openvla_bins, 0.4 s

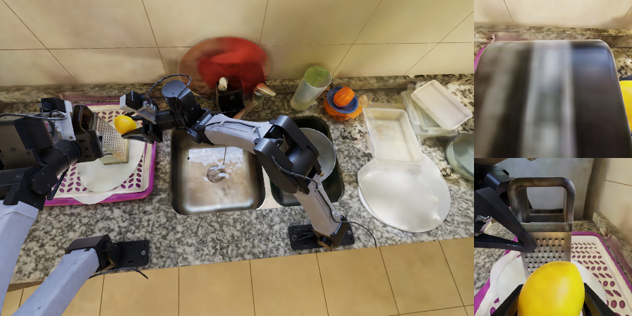R -305 -87 605, -99 17 4, -14 -92 37, 55. L -391 -52 568, -14 -40 90, 99 -12 10, 65. Camera 707, 6 -36 -93

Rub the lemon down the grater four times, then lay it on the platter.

128 128 128 126 129 127 48 128 128 128 128 128 128 77
